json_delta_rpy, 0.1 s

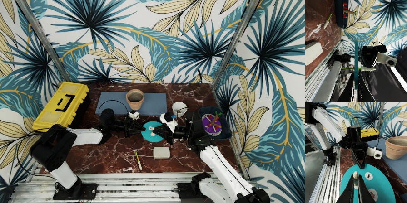R 217 -86 243, 21 95 -24, 95 -25 -16, 10. L 245 -26 197, -16 -99 -1, 19 -4 98, 6. Camera -115 -56 882, 62 -2 -78, -1 -100 2

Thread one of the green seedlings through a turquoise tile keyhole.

{"right": {"position": {"x": -0.1, "y": -0.1, "z": -0.6}, "grip": 0.00}, "left": {"position": {"x": 0.0, "y": -0.3, "z": -0.6}, "rotation": {"roll": 0.1, "pitch": 0.2, "yaw": 0.0}, "grip": 0.00}}
